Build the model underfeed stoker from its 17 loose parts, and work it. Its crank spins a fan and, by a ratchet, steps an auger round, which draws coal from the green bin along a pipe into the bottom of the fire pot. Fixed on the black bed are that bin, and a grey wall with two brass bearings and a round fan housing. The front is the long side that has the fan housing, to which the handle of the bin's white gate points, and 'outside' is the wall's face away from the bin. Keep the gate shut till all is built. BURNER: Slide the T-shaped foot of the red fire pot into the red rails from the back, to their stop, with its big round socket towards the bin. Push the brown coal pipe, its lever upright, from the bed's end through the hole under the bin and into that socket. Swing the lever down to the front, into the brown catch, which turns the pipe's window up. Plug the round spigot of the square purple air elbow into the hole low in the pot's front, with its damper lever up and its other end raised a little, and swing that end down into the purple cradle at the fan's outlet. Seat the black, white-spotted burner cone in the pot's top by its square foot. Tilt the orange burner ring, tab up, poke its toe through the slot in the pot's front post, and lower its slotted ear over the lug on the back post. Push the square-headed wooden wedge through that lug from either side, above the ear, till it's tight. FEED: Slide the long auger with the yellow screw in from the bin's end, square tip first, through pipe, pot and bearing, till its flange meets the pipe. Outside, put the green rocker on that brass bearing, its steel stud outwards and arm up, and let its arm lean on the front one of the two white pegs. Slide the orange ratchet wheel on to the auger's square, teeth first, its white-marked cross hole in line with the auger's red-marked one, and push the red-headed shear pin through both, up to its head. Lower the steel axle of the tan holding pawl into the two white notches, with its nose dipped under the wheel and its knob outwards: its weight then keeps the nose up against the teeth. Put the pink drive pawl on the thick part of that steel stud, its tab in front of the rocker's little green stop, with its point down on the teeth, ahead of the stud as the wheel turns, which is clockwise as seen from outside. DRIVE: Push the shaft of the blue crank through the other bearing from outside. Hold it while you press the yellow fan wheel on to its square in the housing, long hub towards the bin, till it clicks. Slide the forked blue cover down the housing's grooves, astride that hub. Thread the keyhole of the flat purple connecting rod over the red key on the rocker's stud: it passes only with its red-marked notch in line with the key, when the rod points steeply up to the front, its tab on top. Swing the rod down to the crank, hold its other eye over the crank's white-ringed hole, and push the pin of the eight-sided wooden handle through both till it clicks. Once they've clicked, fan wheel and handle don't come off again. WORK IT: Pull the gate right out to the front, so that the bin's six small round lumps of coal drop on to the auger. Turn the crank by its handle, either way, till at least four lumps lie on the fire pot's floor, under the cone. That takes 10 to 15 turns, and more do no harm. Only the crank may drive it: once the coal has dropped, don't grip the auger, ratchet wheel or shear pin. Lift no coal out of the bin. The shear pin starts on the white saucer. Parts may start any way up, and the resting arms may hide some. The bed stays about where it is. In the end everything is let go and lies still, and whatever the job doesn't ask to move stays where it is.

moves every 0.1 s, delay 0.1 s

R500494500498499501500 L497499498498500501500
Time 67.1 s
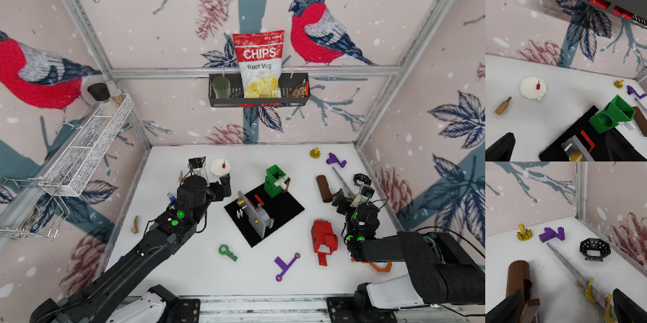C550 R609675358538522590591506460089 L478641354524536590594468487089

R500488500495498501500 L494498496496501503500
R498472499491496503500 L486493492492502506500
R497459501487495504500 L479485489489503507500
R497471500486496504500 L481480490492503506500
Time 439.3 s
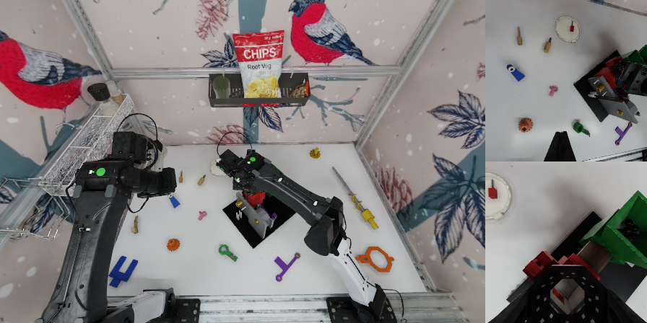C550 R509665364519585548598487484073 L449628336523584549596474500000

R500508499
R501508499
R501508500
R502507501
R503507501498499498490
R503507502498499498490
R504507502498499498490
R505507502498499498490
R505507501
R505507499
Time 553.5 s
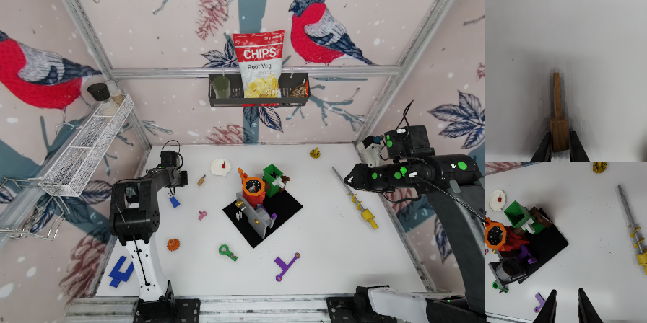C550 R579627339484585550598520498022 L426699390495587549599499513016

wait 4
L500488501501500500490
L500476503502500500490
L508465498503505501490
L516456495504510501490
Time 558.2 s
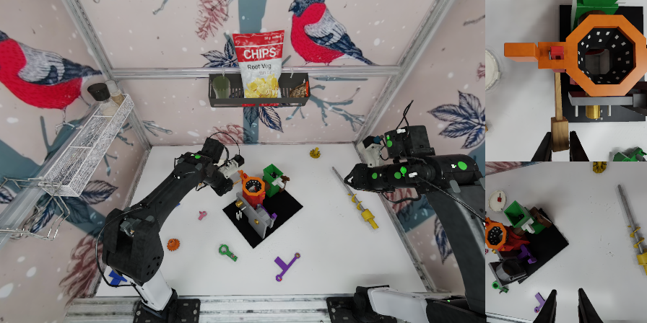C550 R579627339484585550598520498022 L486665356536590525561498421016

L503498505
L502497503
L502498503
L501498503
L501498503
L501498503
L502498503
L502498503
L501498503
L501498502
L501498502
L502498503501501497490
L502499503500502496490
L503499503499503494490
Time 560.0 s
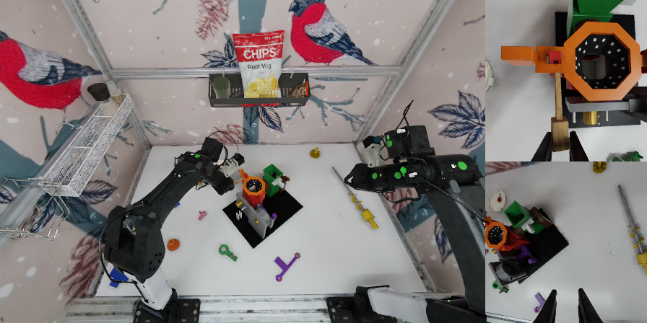C550 R579627339484585550598520498022 L488665357541588523559493420016

L503499502501503498490
L503499502501503498490
L502499502501503498490
L503499502501503498490
L503499502501503498490
L503499502501502498490
L502499502501502498490
L503498502501502498490
L503499502501502498490
L502499502501502498490
L503499502501502498490
L503499502501502498490
L503498502501502498490
L502499502501502498490
L502499502501502498490
L504497503502504497490
L505496504503505495490
L505496504503505495490
L505496504503505496490
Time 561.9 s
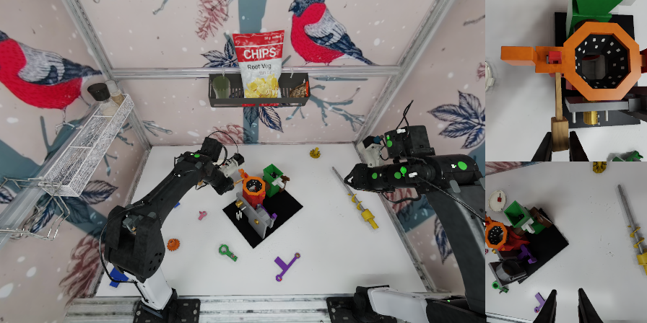C550 R579627339484585550598520498022 L488665357542588522559492419016

L504498503502503498490
L499501501500500501490
L498502500500500501488
L497502500500499501488
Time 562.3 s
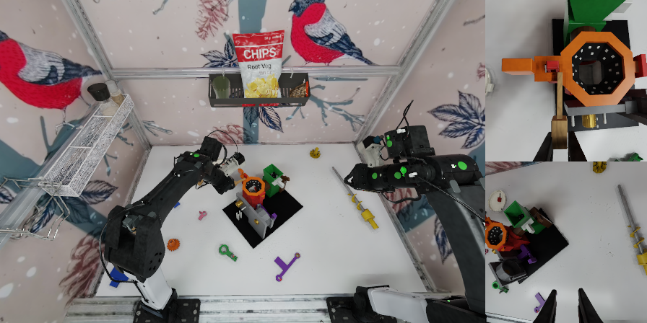C550 R579627339484585550598520498022 L489664358545586523557492418013

L497502500500499501488
L497502500
L497502500
L496502501
L497502501
L497502500
L497502500
L497502500
L497502500
L497502500
L497502500
L498502500
L498502499
L498502499
L498502499
L498502499
L497503500
L497503500500500502490
L497503500
L497503500
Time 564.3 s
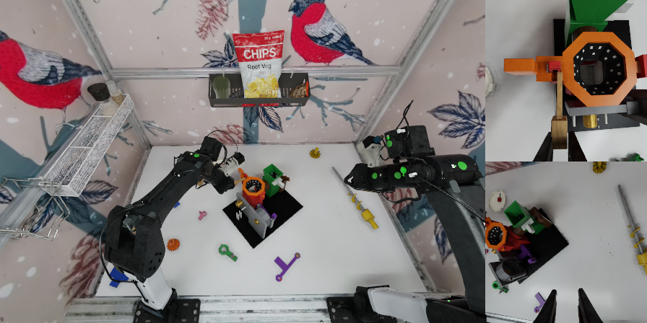C550 R579627339484585550598520498022 L489664358544587523557492418013

L499502499
L500502498
L500502498
L499502498
L499502499
L499502499
L499502498
L499502499
L499502499
L499502498
L499502498
L499502498
L499502499
L499502498
L499502498
L499502498
L499501499
L499501499
hold
hold
hold
hold
L500501498
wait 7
L499501499500500499490
L499501500501499499490
L500500500
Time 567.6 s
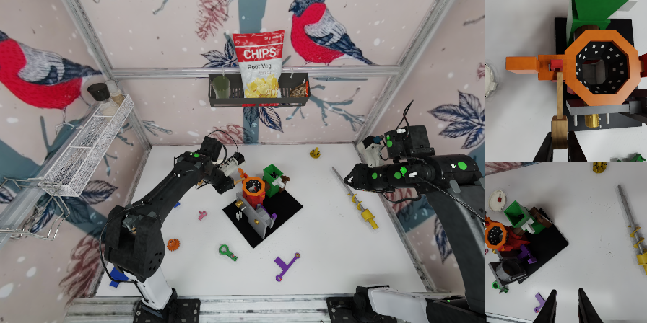C550 R579627339484585550598520498022 L488664358543587524558493419013

L501500500501498499490
hold
hold
hold
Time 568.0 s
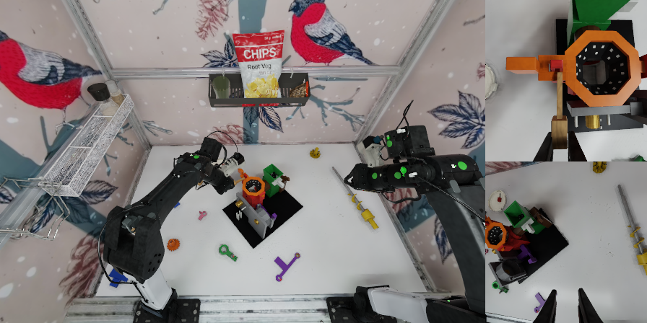C550 R579627339484585550598520498022 L488665358544586525558494419013

hold
hold
hold
hold
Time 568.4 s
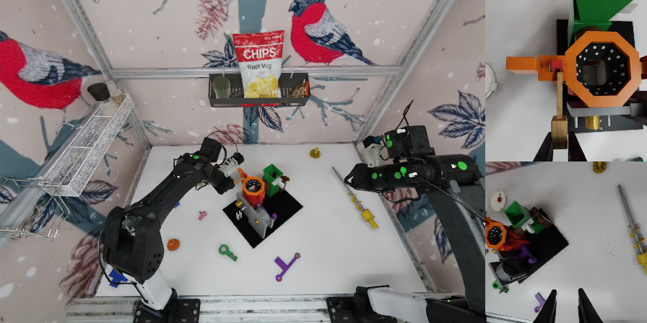C550 R579627339484585550598520498022 L488665358544586525559494419013

hold
hold
hold
hold
hold
hold
hold
hold
L500499501
hold
L500499502
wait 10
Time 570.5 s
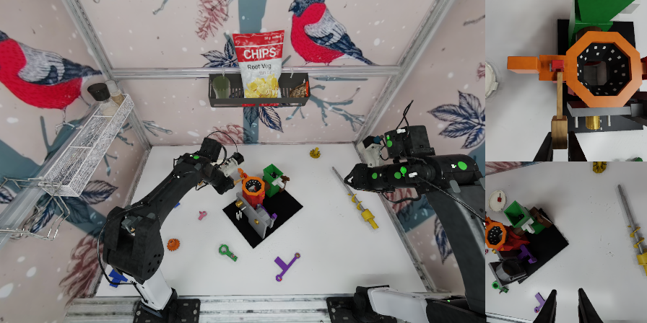C550 R579627339484585550598520498022 L488665359544586526560494420013

hold
hold
L502499501
L502500501
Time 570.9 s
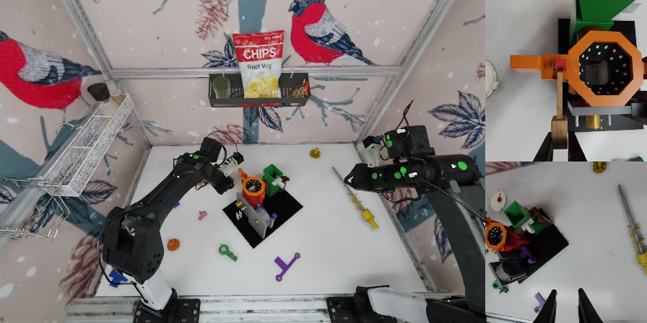C550 R579627339484585550598520498022 L488664359543587526560494420013

hold
hold
hold
hold
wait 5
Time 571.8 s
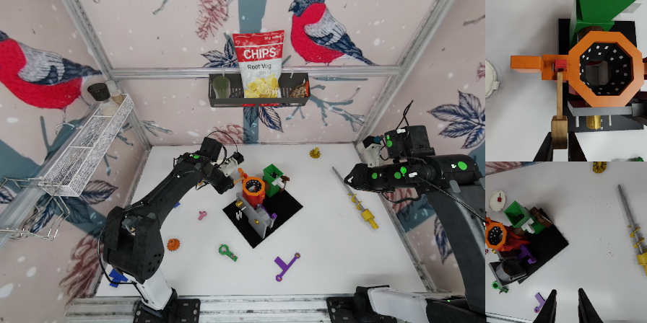C550 R579627339484585550598520498022 L488664359543587526560494420013

hold
L502499500
L502499501501500500490
L504499502
L504499503
L505499504
L506499504
L505499504
L504499503
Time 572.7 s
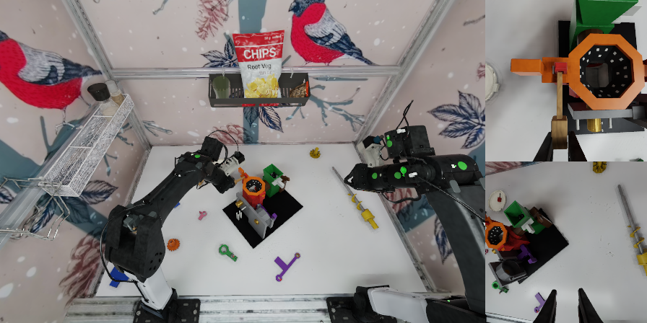C550 R579627339484585550598520498022 L489664360543587526559494420013

L504499503
L504499503
L504499503
L504499503
L504499503
